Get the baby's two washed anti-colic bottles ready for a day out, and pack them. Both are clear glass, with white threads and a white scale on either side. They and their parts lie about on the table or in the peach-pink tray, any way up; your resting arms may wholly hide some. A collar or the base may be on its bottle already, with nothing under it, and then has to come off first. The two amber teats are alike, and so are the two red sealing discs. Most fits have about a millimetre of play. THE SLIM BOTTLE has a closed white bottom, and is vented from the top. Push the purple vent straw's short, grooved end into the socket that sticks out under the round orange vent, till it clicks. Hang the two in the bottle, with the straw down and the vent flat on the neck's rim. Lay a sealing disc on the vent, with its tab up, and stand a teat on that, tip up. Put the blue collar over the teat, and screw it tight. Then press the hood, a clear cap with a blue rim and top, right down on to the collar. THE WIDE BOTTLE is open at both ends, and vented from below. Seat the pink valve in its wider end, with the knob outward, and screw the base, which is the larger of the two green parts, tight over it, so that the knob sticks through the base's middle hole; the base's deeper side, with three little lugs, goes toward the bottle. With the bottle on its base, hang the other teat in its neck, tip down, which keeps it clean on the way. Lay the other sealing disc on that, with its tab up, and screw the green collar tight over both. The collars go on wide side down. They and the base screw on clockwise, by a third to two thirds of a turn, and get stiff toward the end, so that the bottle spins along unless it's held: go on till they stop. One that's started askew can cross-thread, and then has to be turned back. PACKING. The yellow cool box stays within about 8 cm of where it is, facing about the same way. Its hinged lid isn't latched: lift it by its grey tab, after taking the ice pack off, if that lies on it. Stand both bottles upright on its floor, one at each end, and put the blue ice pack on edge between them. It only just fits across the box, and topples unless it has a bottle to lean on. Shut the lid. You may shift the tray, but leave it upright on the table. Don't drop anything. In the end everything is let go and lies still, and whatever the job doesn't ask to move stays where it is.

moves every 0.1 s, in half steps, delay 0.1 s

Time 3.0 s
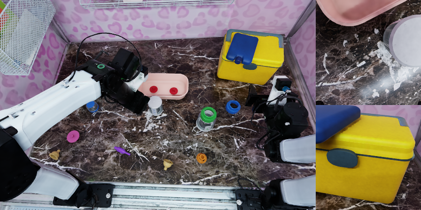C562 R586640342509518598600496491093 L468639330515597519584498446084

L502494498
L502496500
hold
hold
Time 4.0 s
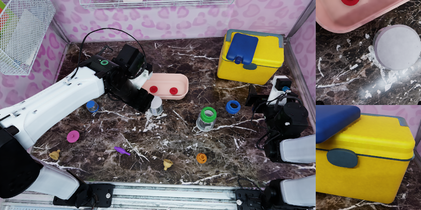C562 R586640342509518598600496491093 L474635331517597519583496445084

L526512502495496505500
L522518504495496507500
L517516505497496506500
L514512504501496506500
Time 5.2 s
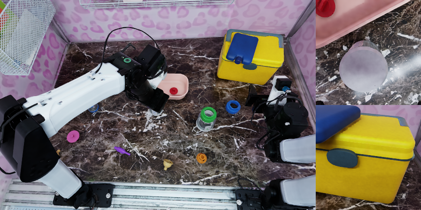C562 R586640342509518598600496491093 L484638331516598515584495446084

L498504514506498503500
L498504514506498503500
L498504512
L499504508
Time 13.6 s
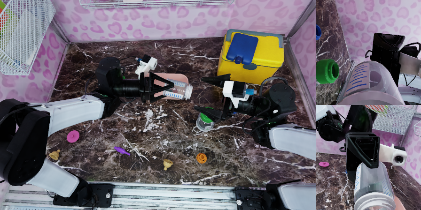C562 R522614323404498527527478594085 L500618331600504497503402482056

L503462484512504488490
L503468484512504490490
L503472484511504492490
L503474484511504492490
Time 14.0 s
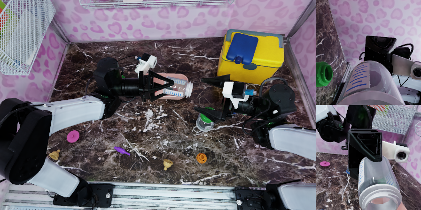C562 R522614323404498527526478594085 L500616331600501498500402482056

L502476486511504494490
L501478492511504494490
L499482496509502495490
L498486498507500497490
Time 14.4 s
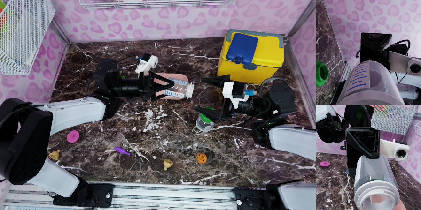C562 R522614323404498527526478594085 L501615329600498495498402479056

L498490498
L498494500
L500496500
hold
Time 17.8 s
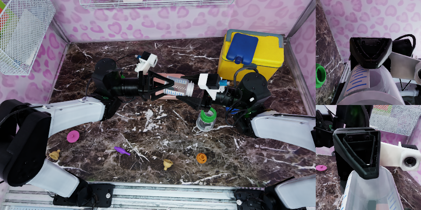C562 R508614329403499524524478594056 L501613329600498496497403477056

hold
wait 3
L500500498500502500516
L500500498500502500516
L500500498500502500515
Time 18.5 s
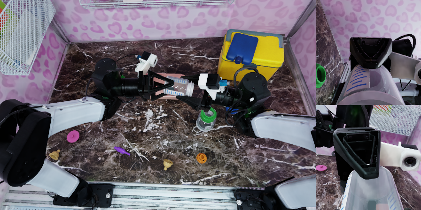C562 R508614329403499524524478594056 L501613329600498496497403477063

hold
hold
hold
hold
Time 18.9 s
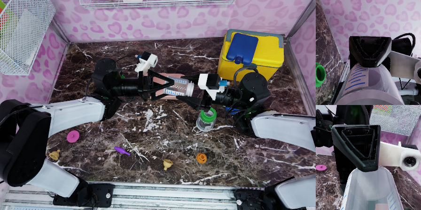C562 R508614329403499524524477594056 L501613329600498495497403477070

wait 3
L473500502498498502500
L447502504
R497510493494502489490 L428506496497490506500
R494520487487506480490 L416518491494484511500
R495530483479510468490 L427528478491478519500
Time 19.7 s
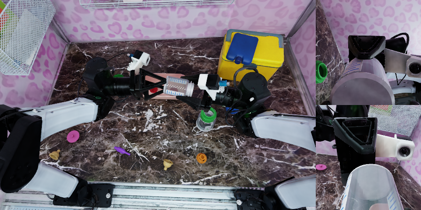C562 R508614328403501525524477594056 L493611329600498498498403475070

R493536481474514461490 L435534473488472522500
R495548483471516455490 L444548473483464528500
R497560483468518450490 L445564479479456531500
R501568482464520448490 L442570485476452535500
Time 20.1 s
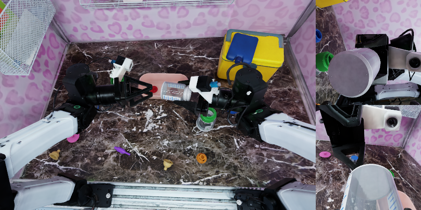C562 R506616325406518528524481595056 L484610323599505510508404474070

R504570478464520448490 L439574486476448537500
R506564475466520448490 L437574488476446537500
R508560473468518448490 L435578486476446537500
R510554473470518451490 L434580485474446538500
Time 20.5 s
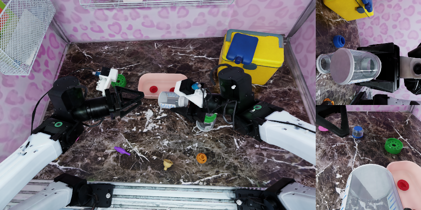C562 R504625322415544530528490595056 L476612318593518532525405481070

R512550474470518451490 L434582483474446538500
R512552474470518451490 L432582481474446538500
R513558472468520448490 L431584479472446538500
R517560470466520448490 L426582480472444538500
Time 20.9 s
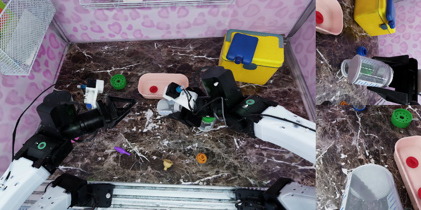C562 R502629319429564528532494595056 L468615313580532551541409491070

R517558468466522448490 L424582482472442536500
R519554469466522448490 L426578484472444534500
R520552467466522448490 L427574486475448532500
R522552465466522448490 L436564494477454527500
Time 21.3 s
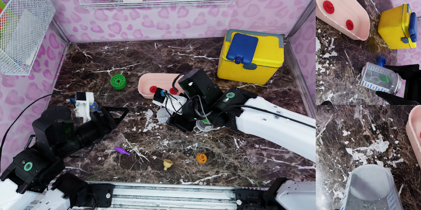C562 R501636315448582522537498593056 L462619308564543563553415505071

R524550463468522448490 L446554497482462523500
R526548462468520448490 L457540503487470516500
R527546460468520448490 L467530505490478511500
R529544460468520448490 L475524506491484509500
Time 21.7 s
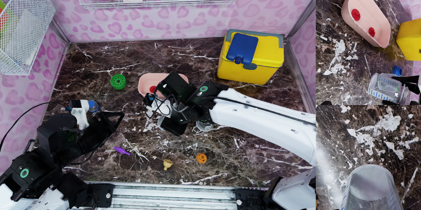C562 R499643312468594514544502590056 L457624306552552568558420516071

R529544456468520448490 L481522503493488507500
R533544459471518453490 L485520504493490505500
R535540461476516460490 L485518504493490505500
R538532466481512467490 L489516502493492505500
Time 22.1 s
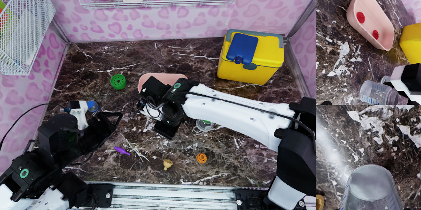C562 R498650309487599503550504586056 L456624306549553569559421518071

R535522471486510473490 L492514501495494503500
R530518477489506478490 L494510501
R526516480491504482490 L498506500
R523516481491504482490 L500504500
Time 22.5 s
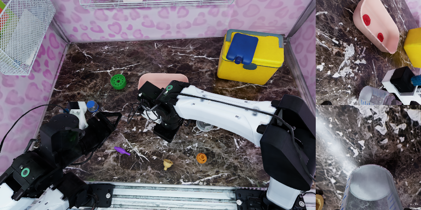C562 R499654308494600499553504584056 L455626306546555569560423522071

R523516481492504485490 L500504500
R523516481492502487490
R523510481494502487490
R523510481494502487490
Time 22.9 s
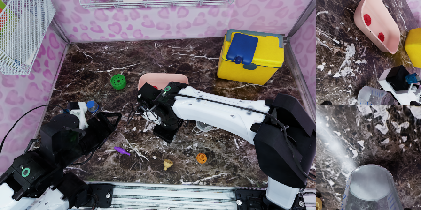C562 R499655307496600498554504584056 L455626306546556569560423522071

R523510481494502487490
R523510481494502487490
R523510481494502487490
R525510482494502487490
R525510482492500487490
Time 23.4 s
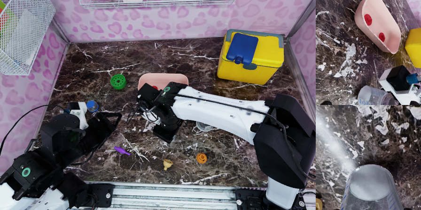C562 R499655307496600498554503584056 L455626306546556569560423522071

R523508485494500489490
R518506489495500491490
R511502494
R505500497
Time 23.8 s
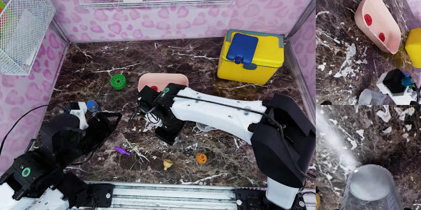C562 R502656305501600496555503584056 L455626306546556569560423522071

hold
hold
R498502500
R498506500
R498508500
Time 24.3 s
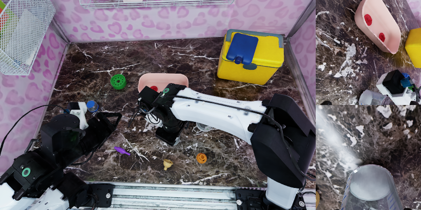C562 R503657305502600495555503584056 L455626306546556569560423522071

R498510502
R493512505
R491512507
R491512507
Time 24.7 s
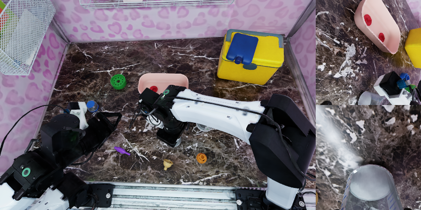C562 R503658304504600494555503584056 L455626306546556569560423522071

R491512507
R491512507
R491512509
R491514509
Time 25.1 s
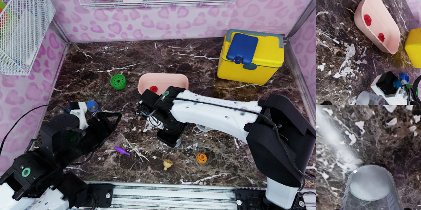C562 R504659304504600494555503584056 L455626306546556569560423522071

R491516507
R500500500500500500490
R500500500
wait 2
R498500502500500502516
R498500502500500502516
R498500502500500502515
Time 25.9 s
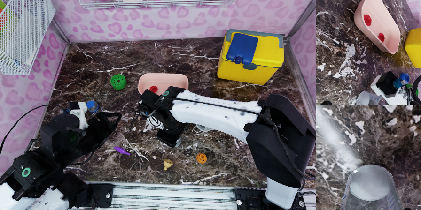C562 R504659304504600495555503584063 L455626306546556569560423522071

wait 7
R500478500
R502454498502502500500
R511440492502508500500
R520428487502514502500
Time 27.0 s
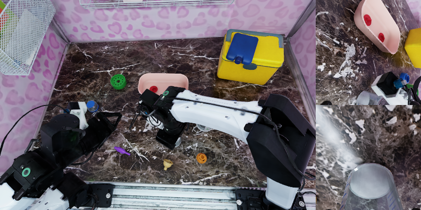C562 R504658304504600494555503584071 L455626306546556569560423522071

R539436474502524502500
R546448469504528503500
R548466467502528500500
R543480471500526500500
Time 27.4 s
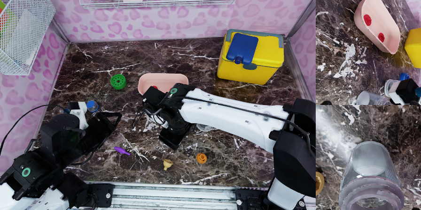C562 R508651301502600495562502578071 L455626306546556569560423522071

R534486477500522502500
R528488480502520502500
R520486487503518505500
R513486492503516505500
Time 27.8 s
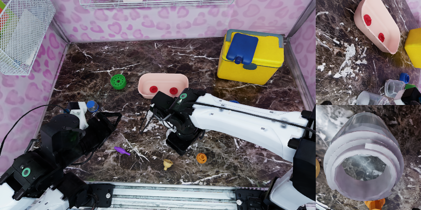C562 R514651296504600494569502572071 L455626306546556569560423522071

R511486492503514505500
R511486494503514507500
R515486492503514507500
R509484495505512507500
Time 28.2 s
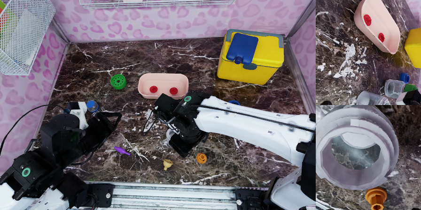C562 R517651295504600494573501568071 L455626306546556569560423522071

R504484499505508507500
R498486502503506505500
R498488502503504505500
R498488502503502505500
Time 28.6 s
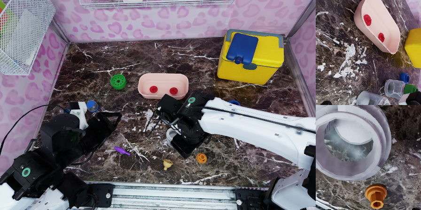C562 R518651294503600494575501566071 L455626306546556569560423522071

R498488502
R498488502
R500490500
R500494500
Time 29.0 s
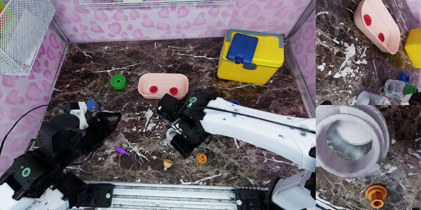C562 R517650294502600495576502565071 L455626306546556569560423522071

hold
hold
hold
R520504487500512500471
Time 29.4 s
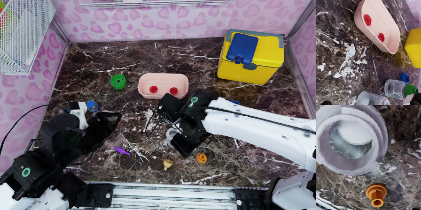C562 R517649294501600496576502565071 L455626306546556569560423522071

R534506477500520500471
R541504472500524500484
R527500484502520502500
R520500489502518502500
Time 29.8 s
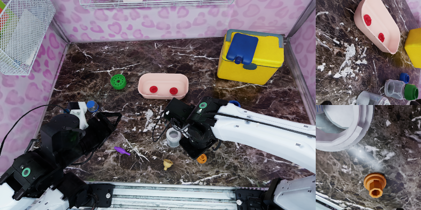C562 R523650290501600495581502559043 L455626306546556569560423522071

R518504491500516502500
R518504489500516502500
R516504490500514502500
R511502492500512502500
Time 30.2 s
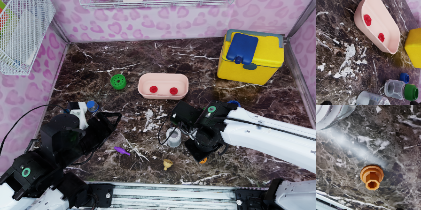C562 R526650288501600496585502553043 L455626306546556569560423522071

R511504492500512502500
R511504492500512502500
R511504492500510500500
R505502497500506500500
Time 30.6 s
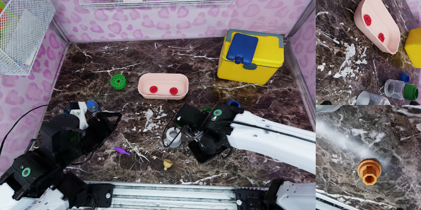C562 R528650286500600496588502548043 L455626306546556569560423522071

hold
hold
hold
R500522498
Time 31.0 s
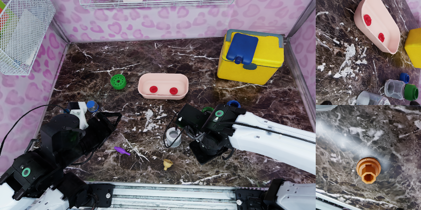C562 R529650286500600496589502546043 L455626306546556569560423522071

R501542496
R501540496
R496540499
R491540503
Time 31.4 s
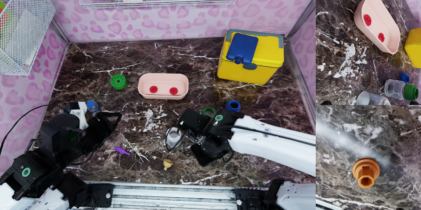C562 R530655285500600496589502546043 L455626306546556569560423522071

R494544501
R494540501
R491534503
R491528503
